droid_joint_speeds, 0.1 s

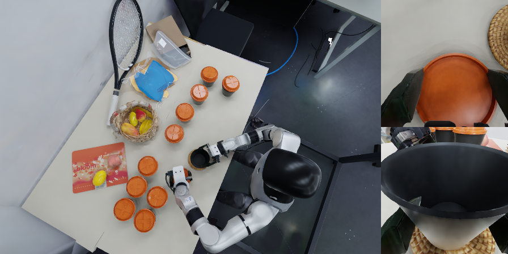R joints -16 -24 36 -12 21 7 6, 273 29 38, 66 73 -18, 73 -68 -3, 69. L joints -94 69 -106 5 -78 19 -20, 329 120 23, 32 -48 -82, -83 -56 0, 71. Camera 277 126 955, 11 -24 -96, -91 -41 0

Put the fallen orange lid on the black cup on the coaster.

[0.00, 0.00, 0.00, 0.00, 0.00, 0.00, 0.00, 0.28, 0.05, 0.45, -0.06, -0.50, 0.05, -0.07, 0.21, 0.14]
